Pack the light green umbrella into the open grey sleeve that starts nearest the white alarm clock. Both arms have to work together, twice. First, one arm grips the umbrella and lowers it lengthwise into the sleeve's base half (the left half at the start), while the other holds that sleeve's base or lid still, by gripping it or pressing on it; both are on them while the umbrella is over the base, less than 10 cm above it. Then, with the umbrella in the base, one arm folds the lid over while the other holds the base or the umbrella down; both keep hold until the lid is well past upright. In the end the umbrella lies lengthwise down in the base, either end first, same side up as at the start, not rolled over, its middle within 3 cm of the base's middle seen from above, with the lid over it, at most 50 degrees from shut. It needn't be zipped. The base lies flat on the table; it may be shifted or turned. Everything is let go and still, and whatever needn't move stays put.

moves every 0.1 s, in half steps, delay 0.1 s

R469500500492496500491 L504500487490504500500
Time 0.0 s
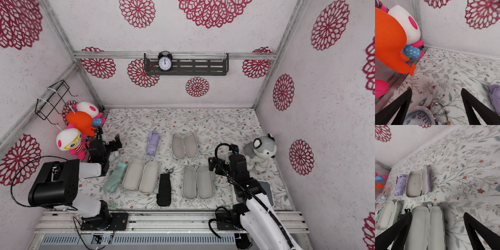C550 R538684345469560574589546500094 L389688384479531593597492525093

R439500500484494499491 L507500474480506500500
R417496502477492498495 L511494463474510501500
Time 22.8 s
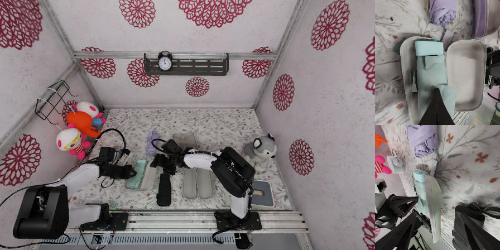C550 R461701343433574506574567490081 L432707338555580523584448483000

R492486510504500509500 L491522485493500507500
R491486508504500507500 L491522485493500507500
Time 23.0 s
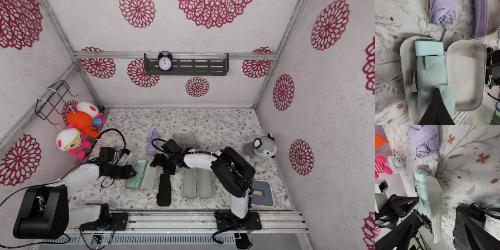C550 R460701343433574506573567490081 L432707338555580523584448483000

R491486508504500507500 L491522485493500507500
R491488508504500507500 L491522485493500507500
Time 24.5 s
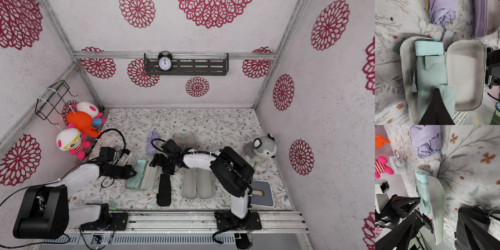C550 R458702343432573506572568490080 L432707338555580523584448483000

R447468519507500515494 L491522485493500507500
R454456517507500515500 L491522485493500507500
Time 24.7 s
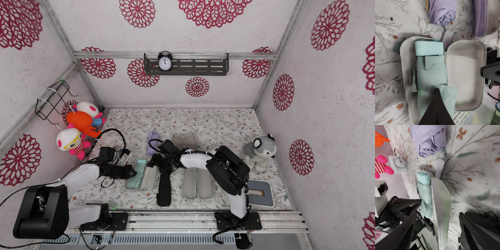C550 R454702344431572505571569490076 L432707338555580523584448483000

R458450516507500517500 L491524485493500507500
R456450515505500517500 L491522485493500507500
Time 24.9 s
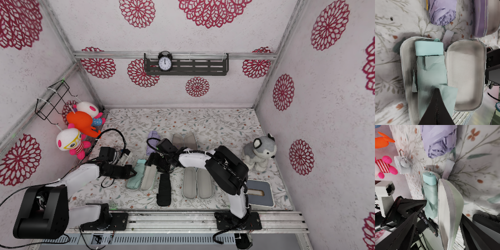C550 R452699345429570506569571490075 L432707338555580523584448483000

R454454513506500519500 L491524485493500507500
R447454512506500521500 L491524485493500507500
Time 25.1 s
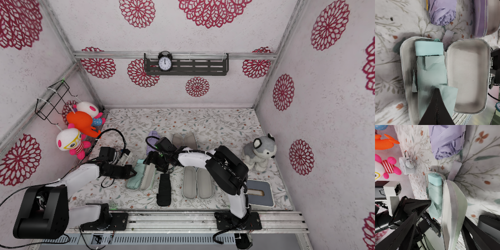C550 R450696346428569507568573490075 L432707338555580523584448483000

R445458513506498521500 L491522485493500507500
R442458514507498523500 L491524485493500507500
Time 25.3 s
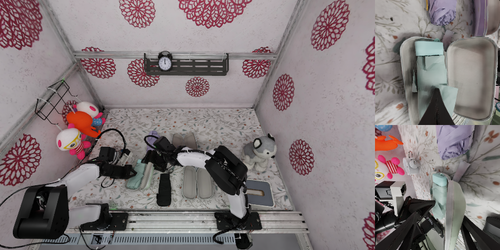C550 R447695346426567507566574490075 L432707338555580524584448483000

R451462512506498521500 L491522485493500507500
R453464511506498521500 L491524485493500507500
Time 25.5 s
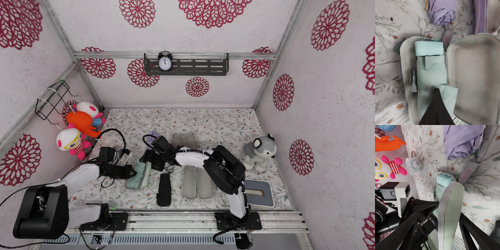C550 R445694346424565508564576490075 L432707338555580524584448483000

R453468511507498523500 L491524485493500507500
R459472510508498521500 L491522485493500507500
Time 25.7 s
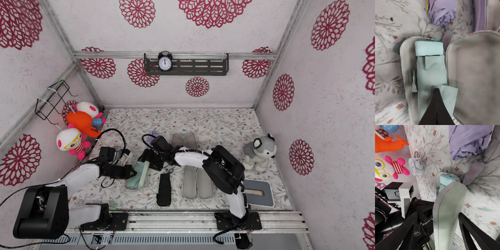C550 R443693347423563508562577490075 L432707338555580524584448483000

R461474510508498519494 L491522485493500507500
R465476509507498517494 L491524485493500507500
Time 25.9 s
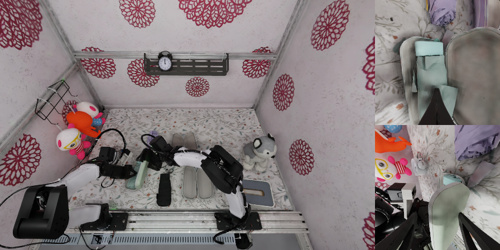C550 R441693347422561508561579490072 L432707338555580524584448483000

R465480509507498515490 L491522485493500507500
R467482509507498515493 L491524485493500507500
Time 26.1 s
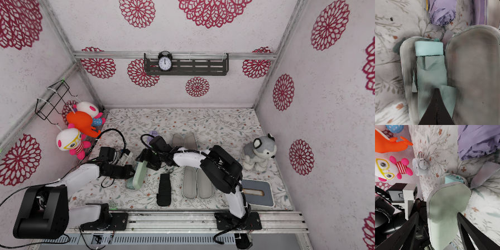C550 R440693347421560508560580490067 L432707338555580524584448483000

R469486508507498513489 L491522485493500507500
R473486509506498511491 L491524485493500507500
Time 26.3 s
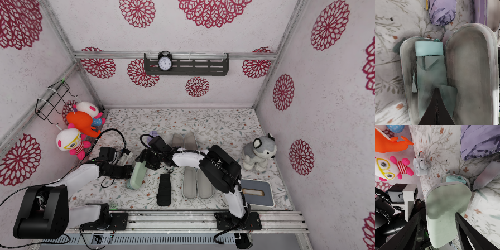C550 R439694347420560508559580490060 L432707338555580524584448483000

R475490509506498511489 L491522485493500507500
R477490509506498511491 L491522485493500507500
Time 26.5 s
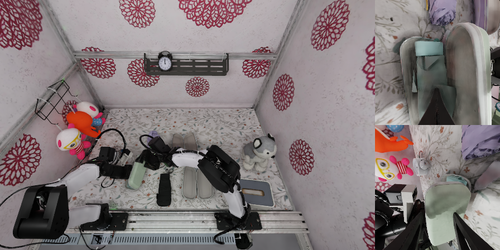C550 R439694347420560508559580490052 L432707338555580524584448483000

R479488508506498511494 L491524485493500507500
R481486508506498511500 L491524485493500507500
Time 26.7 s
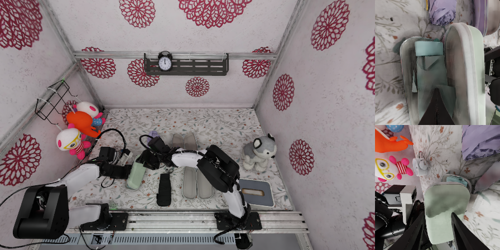C550 R438695347420559508559580490047 L432707338555580524584448483000

R481484508506498511500 L491522485493500507500
R483484505506498509500 L491522485493500507500
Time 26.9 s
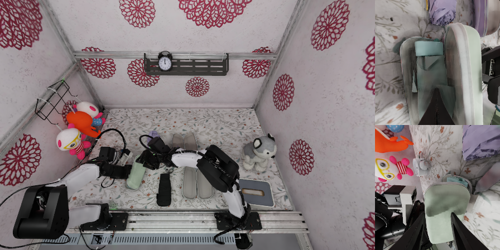C550 R438695348420559508558581490047 L432707338555580524584448483000

R483484505506498509500 L491522485493500507500
R483484505506498509500 L491524485493500507500
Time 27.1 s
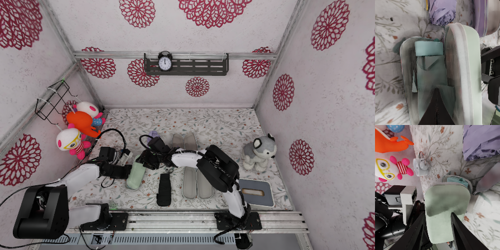C550 R438695348420559509558581490047 L432707338555580524584448483000

R485486505506498509500 L491524485493500507500
R483484505506498509500 L491522485493500507500
R483484505506498509500 L491522485493500507500
R483484505506498509500 L491522485493500507500
R485484505506498509500 L491522485493500507500
R483484505506498509500 L491524485493500507500
R485486505506498509500 L491524485493500507500
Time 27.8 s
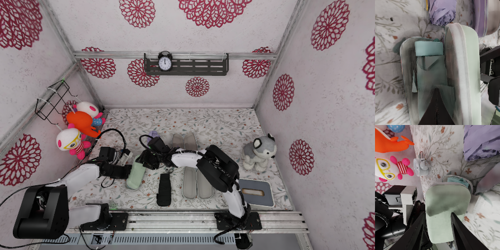C550 R438695348419559509558581491047 L432707338555580524584448483000

R487486505504498507500 L491522485493500507500
R487486505504498507500 L491522485493500507500
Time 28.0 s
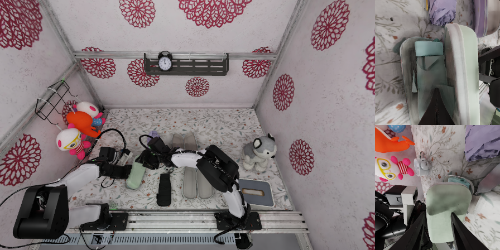C550 R438694348419558509558581491047 L432707338555580524584448483000

R489488504504498507500 L491522485493500507500
R489488504504498507500 L491522485493500507500
R489488504504498507500 L491522485493500507500
R489488504504498507500 L491522485493500507500
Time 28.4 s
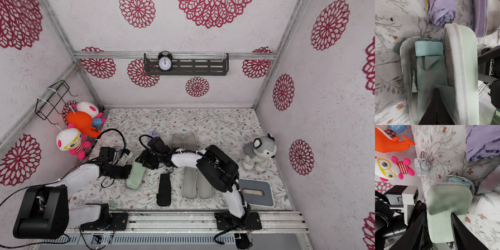C550 R437694348419558509557581491047 L432707338555580524584448483000

R489490504503498505500 L491524485493500507500
R489490504503498505500 L491524485493500507500
R489488504503498505500 L491522485493500507500
R491488504503498505500 L491522485493500507500
R491488504503498505500 L491522485493500507500
R489490504503498505500 L491522485493500507500
R489490504503498505500 L491522485493500507500
R489492504503498505494 L480504483491500514500
R489496504503498505494 L472484481487500519500
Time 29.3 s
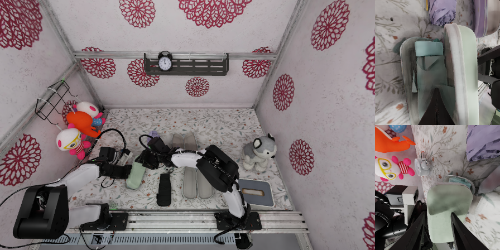C550 R437694348419558509557581491045 L432707338555580524584448483000

R477500507503498505490 L448466476483500530500
R467504509503498505492 L431452473483502536500
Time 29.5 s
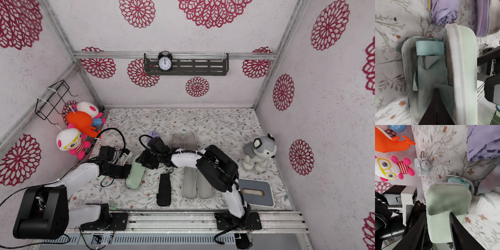C550 R437695348419557509557582491039 L430706337550584520587452486000

R463508507504498507500 L421444471483502540500
R464510505504500507500 L418440469483504540500
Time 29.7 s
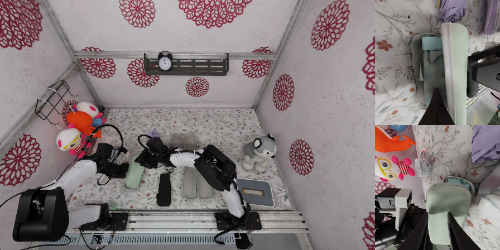C550 R434695349418556508556583492035 L424702336542589517591460489000

R470512504503500505500 L424442466481506540540
R473510505 L428444465481508540540
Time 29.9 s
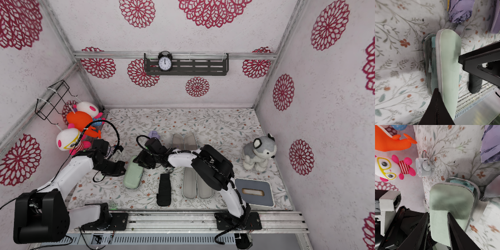C550 R432696349417555508555583493035 L418697335533593514594469490016

R491490504 L445444468481508536540
R507470503 L451446471481506536540
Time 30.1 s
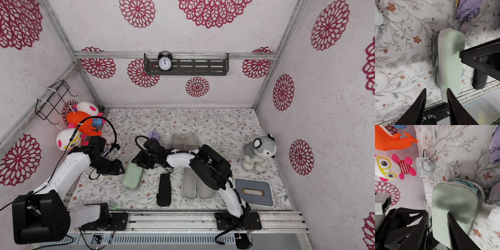C550 R430697349417555508554584493035 L414693334525596510597476490048

R527452503502502502512 L465464476485504527540
R541440500502502502512 L478480480489504516526
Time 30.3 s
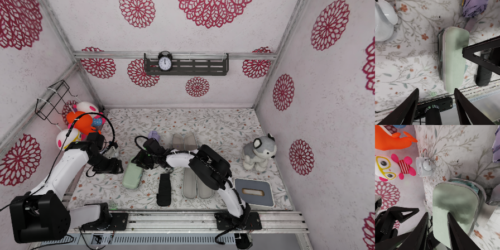C550 R430697349417555508555583493039 L411689333517598507598483490083

R544434497502502502507 L487490484494502509511
R547438499503502504517 L492490491497502505500
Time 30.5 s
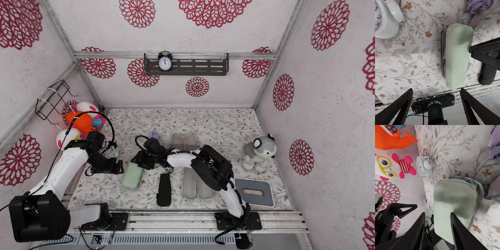C550 R433693347417555508555583493046 L411689332515599505598485490093

R545452503502502502517 L494490499
R545468501502500500509 L496488501
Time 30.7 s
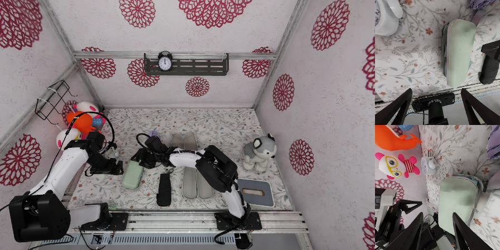C550 R435689347416554508554584493062 L410690331515599504599486491093

R541472502 L496488503
R533472500 L496488503
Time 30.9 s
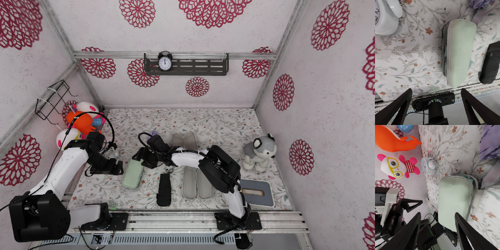C550 R437689348417555508554584492062 L410690331515599504599486491093

R531472500504500501518 L495488505
R531472500504500501518 L495488505
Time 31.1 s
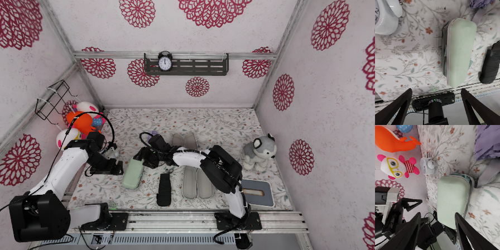C550 R438688347417555508555583492070 L410690331515599504599486491093

R535474499504500501510 L495488505
R535472503 L497488505
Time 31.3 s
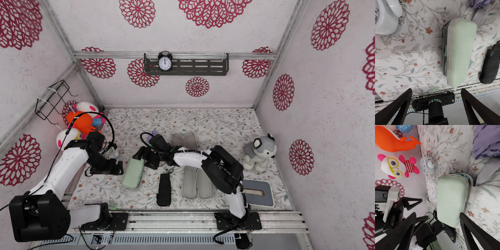C550 R439688347417555508555583491079 L410690331515599503599486491093

R529474502 L497488505
R523474504 L497490505
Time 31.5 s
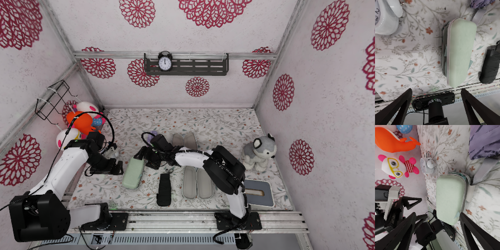C550 R441687347417555508555583491080 L410689331514599504599486491093

R518478500 L496492503
R516480501 L496492503
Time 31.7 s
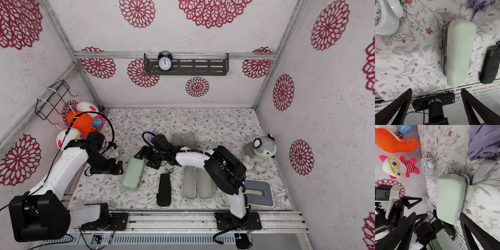C550 R441687347417555508555583491080 L410689331514599504599486491093

R517480503 L496492503
R517478503 L496492503
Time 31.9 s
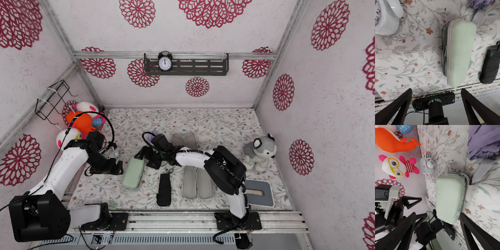C550 R441688347417555508555583491080 L410689331514599504599486491093

R517478503 L498492502
R517478503 L498492502
R517478503 L498492502
R517478503 L496492503
R513478504 L496492503
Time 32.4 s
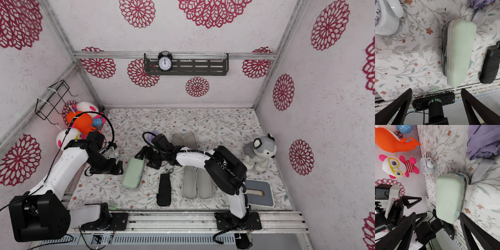C550 R442686347417555508555583492080 L410689331514599504599486491093

R507486503 L496492503
L496492503
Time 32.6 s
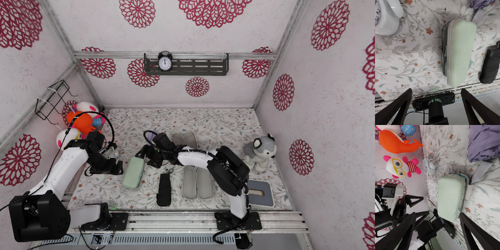C550 R443684348416554509554584493080 L410689331514599504599486491093

R502506498 L498492502
R502506498 L498492502
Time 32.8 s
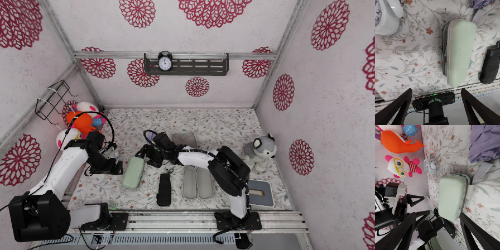C550 R443684347416554509554584493080 L410689331514599504599486490093

R502506500 L498492502
R502504498 L499492504
R502504500 L499494504
R502504500 L498494502
R500504500 L498494502
R500504500 L498494502
R500504500 L498494502
R500504500 L498494502
R500504500 L498494502
R502504500 L498496502
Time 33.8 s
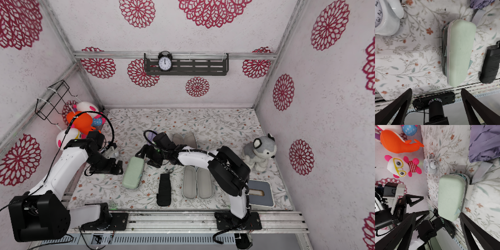C550 R443684347416554509554584493080 L410689331514599504599486490093

L498496502
hold
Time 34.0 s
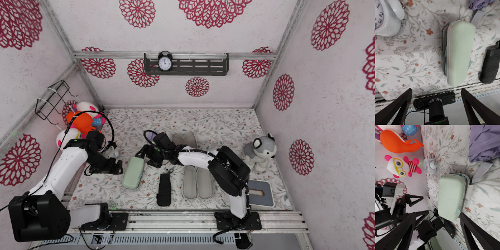C550 R443684347416554509554584493080 L410688332514599504599487490093

hold
hold
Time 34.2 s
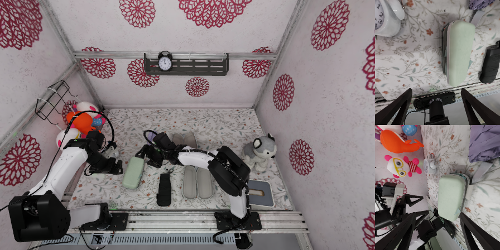C550 R443684347416554509554584493080 L410688332514599504599487490093

hold
hold
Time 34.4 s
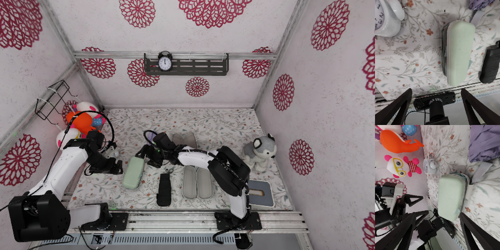C550 R443684347417554509554584493080 L410688332514599504599487489093

hold
hold
